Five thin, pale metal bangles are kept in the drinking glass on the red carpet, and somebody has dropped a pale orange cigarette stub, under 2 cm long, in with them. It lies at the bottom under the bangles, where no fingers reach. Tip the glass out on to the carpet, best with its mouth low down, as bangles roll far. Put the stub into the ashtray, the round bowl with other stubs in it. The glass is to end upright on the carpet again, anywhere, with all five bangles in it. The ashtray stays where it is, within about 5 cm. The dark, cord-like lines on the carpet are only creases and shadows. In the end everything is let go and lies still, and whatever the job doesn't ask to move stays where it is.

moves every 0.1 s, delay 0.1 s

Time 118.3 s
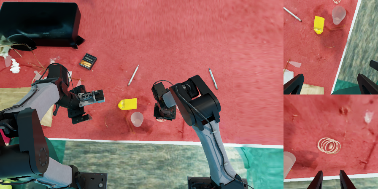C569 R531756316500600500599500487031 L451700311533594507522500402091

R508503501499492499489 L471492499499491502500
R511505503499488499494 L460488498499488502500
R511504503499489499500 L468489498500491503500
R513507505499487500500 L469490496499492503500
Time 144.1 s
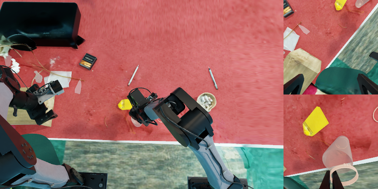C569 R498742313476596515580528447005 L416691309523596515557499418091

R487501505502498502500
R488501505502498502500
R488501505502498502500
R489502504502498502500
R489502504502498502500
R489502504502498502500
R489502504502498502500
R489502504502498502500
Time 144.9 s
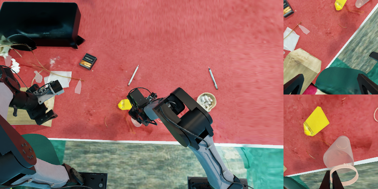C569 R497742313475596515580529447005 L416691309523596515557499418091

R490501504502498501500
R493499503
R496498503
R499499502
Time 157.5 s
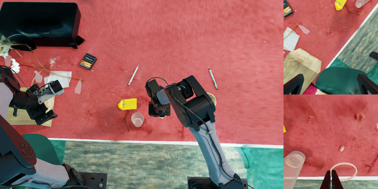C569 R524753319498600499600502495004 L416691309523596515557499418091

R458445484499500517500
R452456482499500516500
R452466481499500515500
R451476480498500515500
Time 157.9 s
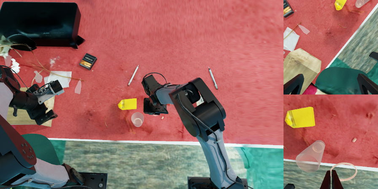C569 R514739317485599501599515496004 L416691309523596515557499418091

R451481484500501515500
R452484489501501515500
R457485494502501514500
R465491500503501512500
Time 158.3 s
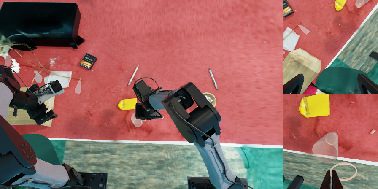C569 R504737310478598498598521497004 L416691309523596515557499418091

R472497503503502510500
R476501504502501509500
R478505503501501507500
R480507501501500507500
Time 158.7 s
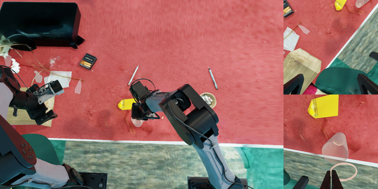C569 R500738311474597500597525495004 L416691309523596515557499418091

R479506502501500507500
R478504504502499507500
R477504504502499507500
R478503504502499507500
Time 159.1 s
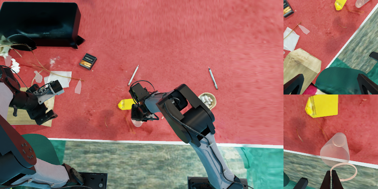C569 R499741310474597499597525495004 L416691309523596515557499418091

R480500503502499507500
R481498503502500507500
R481497504502500507500
R482497503501499506500
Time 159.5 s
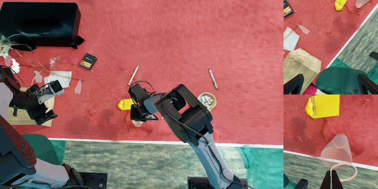C569 R498742311474597500596526495004 L416691309523596515557499418091

R483497502501499506500
R483497501501499506500
R484497500501499506500
R484497500501499506500
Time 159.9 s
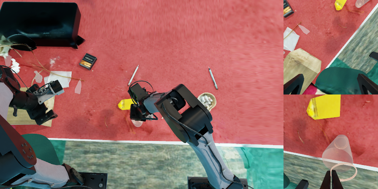C569 R497742311474596500596526495004 L416691309523596515557499418091

R484497500501499506500
R484497500501499506500
R484497500501499506500
R486498500500499505500
R491498501500500503500
R495499502
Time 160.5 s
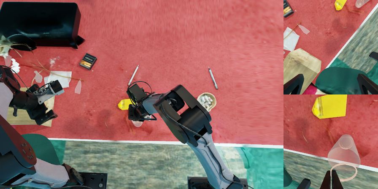C569 R494741311470595500595530496004 L416691309523596515557499418091

R497499502
R497499502
R497500502
R497500502
R497500502
R497499502
R497499502
R498499502
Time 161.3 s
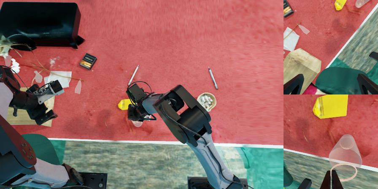C569 R494741311470595500595530495004 L416691309523596515557499418091

R498499501
R498500501
R498500501
R500509504
R502519506
R503526506
R504528505
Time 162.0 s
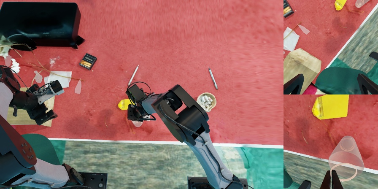C569 R494746311470595500595530495004 L416691309523596515557499418091

R503526505
R501525507
R501515508
R501507507
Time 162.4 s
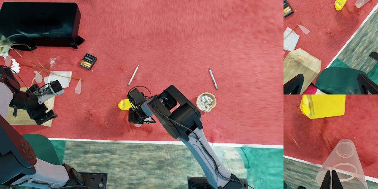C569 R494754310470595499595530495004 L416691309523596515557499418091

R502500506501499501514
R502499506501499501507
R503499505
R503499505
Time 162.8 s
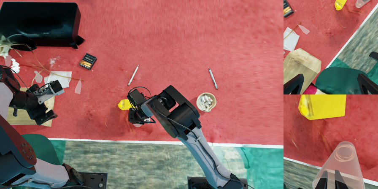C569 R494756311470595500595530495013 L416691309523596515557499418091

R503499505
R503499505
R503499505
R504489506
R505479507
R508464506
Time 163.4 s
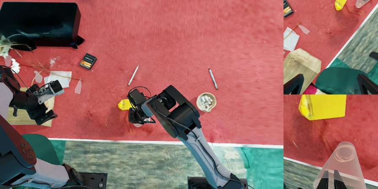C569 R494755311469595500595531495011 L416691309523596515557499418091

R509449505
R521445506500503498516
R533452507499507495516
R547472505496511490508
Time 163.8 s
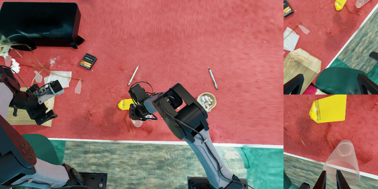C569 R496743315467594503594533494026 L416691309523596515557499418091

R557489500494514486500
R551496497494513487500
R550500496495514486500
R549502500496516486500
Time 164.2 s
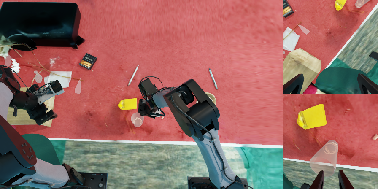C569 R508743316475597501595525482026 L416691309523596515557499418091

R543501501497514487500
R544511499496515486500
R545520495495516484500
R541523492494515485500
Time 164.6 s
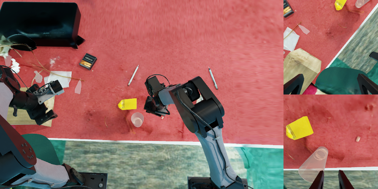C569 R517744320482598503594518470026 L416691309523596515557499418091

R539532491494515485500
R534531495495514486500
R530529499497512487500
R524518500498509490500
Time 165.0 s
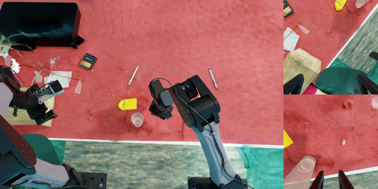C569 R525754318493600500591507458026 L416691309523596515557499418091

R519514501499507492500
R515513502500505494500
R513515502500503495500
R513515500500503495500
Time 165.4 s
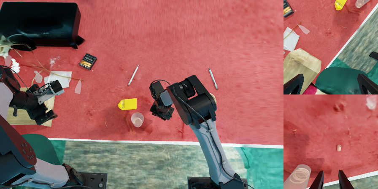C569 R527760318496600499589503454026 L416691309523596515557499418091

R513513500500503495500
R512510502500503495500
R511509503501502495500
R512509503501502495500
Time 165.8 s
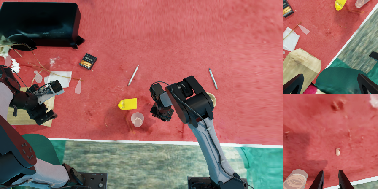C569 R527764318496600498589502454026 L416691309523596515557499418091

R512510501500502495500
R512507500500502495500
R512504500500502496500
R512501500500502496500
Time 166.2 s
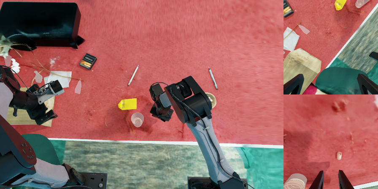C569 R527766318497600499589502454026 L416691309523596515557499418091

R512501500500502495500
R512501499500502495500
R512501499500502495500
R512501499500502495500
R512501499500502495500
R512501499499502495500
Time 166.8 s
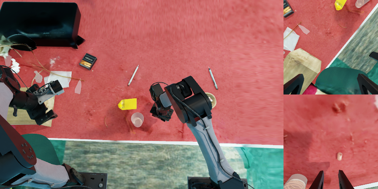C569 R527766318497600499589503454026 L416691309523596515557499418091

R511501498499502496500
R509501497499502497500
R507501497499501498500
R506501496
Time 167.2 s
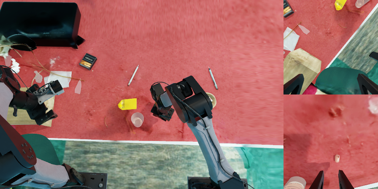C569 R529766319499600500588501453026 L416691309523596515557499418091

R506501496
R505501496
R505501496
R505501496
R505501496
R505501496
R505501496
R505501496
R505501496
R504501495
R503501495
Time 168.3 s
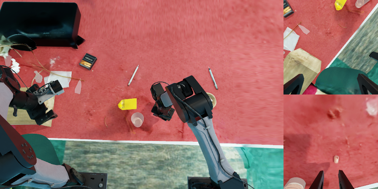C569 R530766319499600500588501452026 L416691309523596515557499418091

R502501495
R502501495
R502501495
R503503495
R504506495
R505509496
R506510497
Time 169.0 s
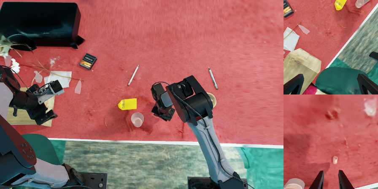C569 R530767319500600500588500452026 L416691309523596515557499418091

R504510500
R501508503
R498508505
R496508507
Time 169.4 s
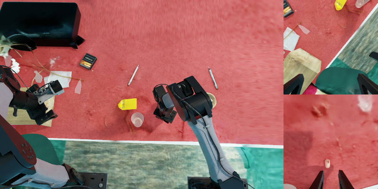C569 R533771316501600497587497451026 L416691309523596515557499418091

R495508509
R495508510
R495507510502499501500
R495507509
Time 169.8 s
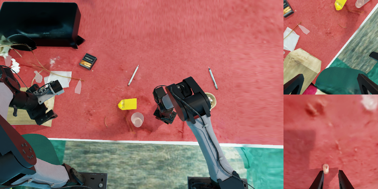C569 R533773316501600497587497451026 L416691309523596515557499418091

R495508509
R496508507
R500500500500500500500
R500500500
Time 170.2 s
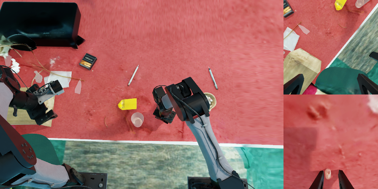C569 R533775317501600497587498451026 L416691309523596515557499418091

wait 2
R500502500500500500495
R500503500500500500495
R500503500500500500493
R500503499500500500493
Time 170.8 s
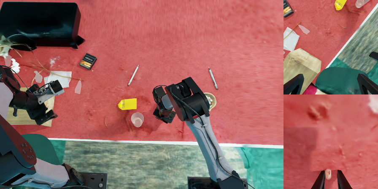C569 R533775317501600497587498451021 L416691309523596515557499418091

R501503499500500500493
R501503498499500499493
R502503498499500499494
R501503498499500499495
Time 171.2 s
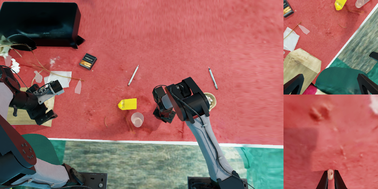C569 R533775318501600498587498451011 L416691309523596515557499418091

R500503498499500500495
R501503498499500500495
R500503498499500500495
R500503498499500500495
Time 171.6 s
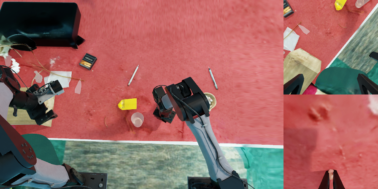C569 R533775318501600498587498451007 L416691309523596515557499418091

R500503498499500500495
R500503498499500500506
R499486500
R498469501
R512454505
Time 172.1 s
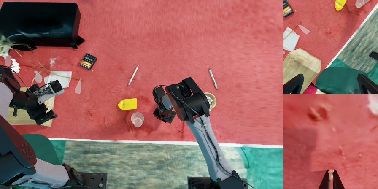C569 R533775317501600497587497451007 L416691309523596515557499418091

R525439512
R533442524503499501500
R537454527504498502500
R537467519502496501506
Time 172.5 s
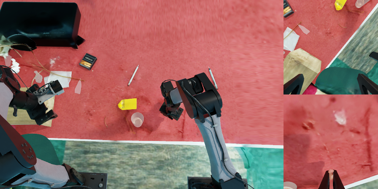C569 R542763320501600497585497447007 L416691309523596515557499418091

R527477508499494500500
R526475509500493500500
R528471514501493500500
R534468519502494501500
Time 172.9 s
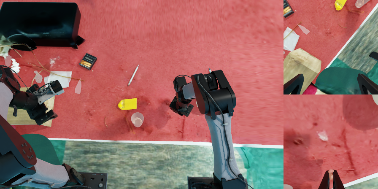C569 R553761323501600496585497447007 L416691309523596515557499418091

R528469518503495501500
R529470519503495501500
R529470521503494501500
R534469523503494501500
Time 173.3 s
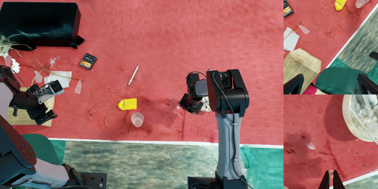C569 R564758324501600495584497446007 L416691309523596515557499418091

R528470525504495500500
R530470527505495500500
R531472526505494500500
R532472526505494501500
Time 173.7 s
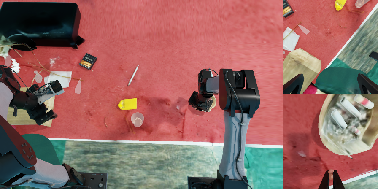C569 R575757327500600494584497446008 L416691309523596515557499418091

R532474524505495501500
R524482521504495500500
R514489518503494500500
R508494517502494500500
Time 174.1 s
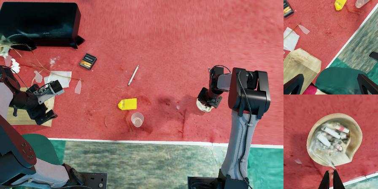C569 R586754333500600498585499447008 L416691309523596515557499418091

R506499512501495501500
R505503505499496501500
R505504501498497501500
R504502503499497501500
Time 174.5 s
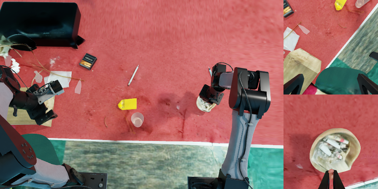C569 R588755336501600499586499448008 L416691309523596515557499418091

R504501506500497501500
R504501507500497501500
R503499506
R501497504500497501500
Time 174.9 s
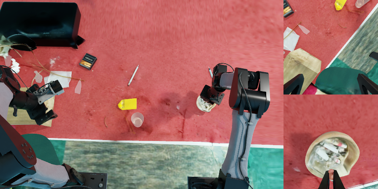C569 R590757336501600499586499448008 L416691309523596515557499418091

R499496502499497501500
R499495503500497501500
R499495503
R499495503
R499495503
R499495503
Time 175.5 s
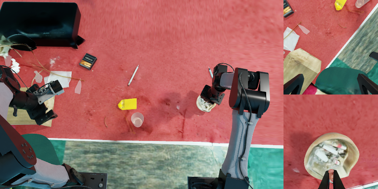C569 R590758336500600499586499449008 L416691309523596515557499418091

R499495503
R499496503
R499496504
R499496503
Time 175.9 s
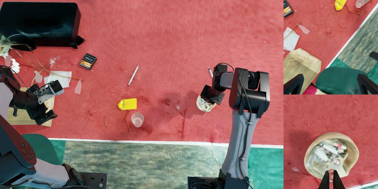C569 R590758336500600498587499451008 L416691309523596515557499418091

R499497503
R499497503
R499497503
R499497503
R499497503
R499497503
R499497503
R500497503
R500497503
R500497503
R500497502
R500497502
R500497502
R500498502
R502511504
R505525506
R505525505
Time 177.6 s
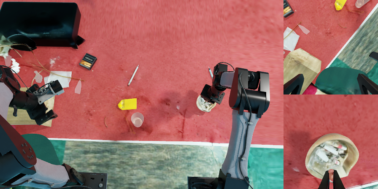C569 R591758339501600500587499451008 L416691309523596515557499418091

R502523496
R499514492498500501516
R499509497499500500516
R499508497499500500509
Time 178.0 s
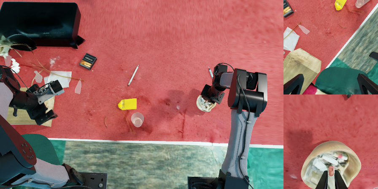C569 R592761339501600499587499450018 L416691309523596515557499418091

R499508497
R498509495
R498509494
R498493495
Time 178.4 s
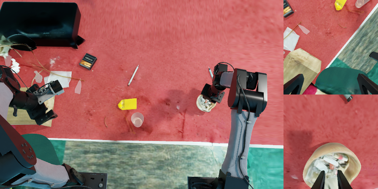C569 R592761340501600500587499450023 L416691309523596515557499418091

R498477496
R498461496499500501540
R498444498500500500540
R496431498502500500527
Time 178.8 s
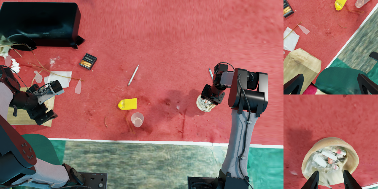C569 R591758338500600496587498450052 L416691309523596515557499418091

R494427495502500500508
R491430487
R488435481
R490456483
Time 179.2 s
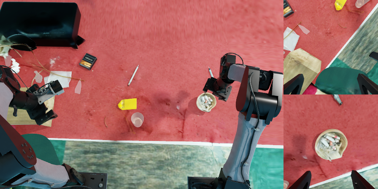C569 R591734337500600500587500451070 L416691309523596515557499418091

R492475487
R493490491
R493495491
R493495493
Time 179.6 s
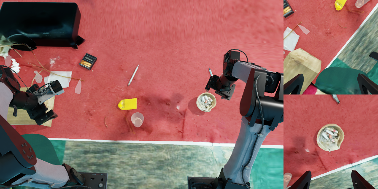C569 R591729336500600499587499451070 L416691309523596515557499418091

R493495494
R493495494
R494495497
R495493499
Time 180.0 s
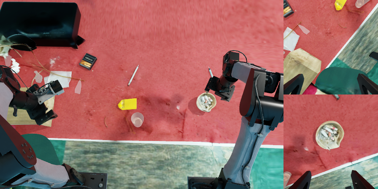C569 R590730334500600497587499451070 L416691309523596515557499418091

R496493500
R496493500
R496493500
R496493500
R496493500
R496493501
R497494502
R499497501
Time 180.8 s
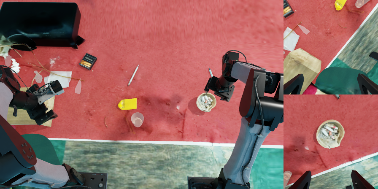C569 R589728334500600498587499450070 L416691309523596515557499418091

hold
hold
hold
hold
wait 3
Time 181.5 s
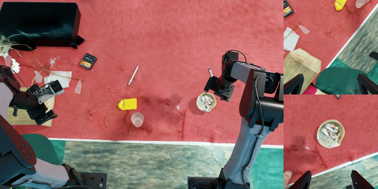C569 R589728334500600498587499450070 L416691309523596515557499418091

hold
hold
hold
hold
